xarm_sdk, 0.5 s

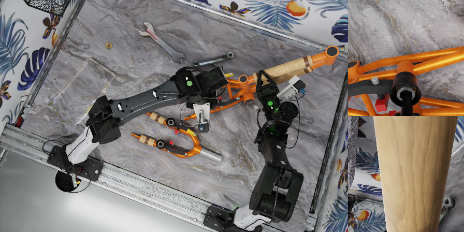R 494 -218 174, 86 50 -12, 11 -42 -90, 35. L 354 -72 132, 18 -29 -94, -33 88 -34, 11. Camera 15 -73 1181, 23 8 -97, 35 -94 0
right.set_servo_cartesian([494.2, -217.9, 174.1, -97.8, -24.3, -56.6])
right.set_gripper_position(313)
left.set_servo_cartesian([354.2, -72.2, 132.0, -160.4, 3.8, -157.9])
left.set_gripper_position(98)

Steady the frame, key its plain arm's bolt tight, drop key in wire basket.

right.set_servo_cartesian([494.4, -217.7, 174.1, -97.8, -24.3, -56.6])
right.set_gripper_position(253)
left.set_servo_cartesian([353.0, -69.6, 161.7, -157.8, 4.2, -156.6])
left.set_gripper_position(0)
